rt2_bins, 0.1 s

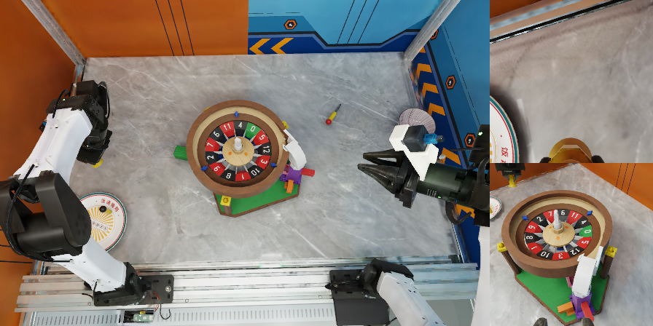R 221 -215 336, 48 76 -45, 84 -54 -2, 20. L 346 434 105, -4 47 -88, 96 -22 -17, 24. Camera 33 21 837, 36 -1 -93, -3 -100 0

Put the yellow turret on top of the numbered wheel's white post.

0 128 128 128 128 128 128 199 132 114 135 121 128 105 255
